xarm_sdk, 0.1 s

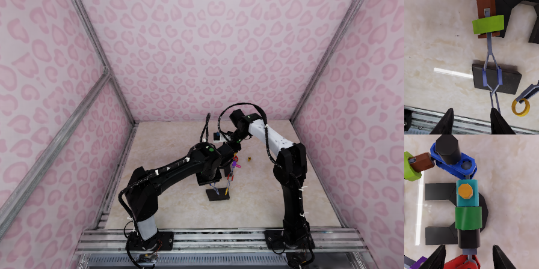R 401 -54 135, 0 45 -89, 100 2 1, 50. L 212 50 150, 10 4 -99, 23 -97 -2, 42. Camera -133 67 872, 66 0 -75, -1 -100 -1
right.set_servo_cartesian([400.7, -53.5, 134.6, 179.2, -26.8, 91.8])
right.set_gripper_position(462)
left.set_servo_cartesian([211.5, 49.8, 149.5, -179.0, -6.3, 13.1])
left.set_gripper_position(384)

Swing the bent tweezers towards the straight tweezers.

right.set_servo_cartesian([399.3, -47.9, 136.3, 179.6, -29.4, 93.0])
right.set_gripper_position(465)
left.set_servo_cartesian([223.2, 34.4, 141.3, -182.3, -3.7, 18.9])
left.set_gripper_position(382)
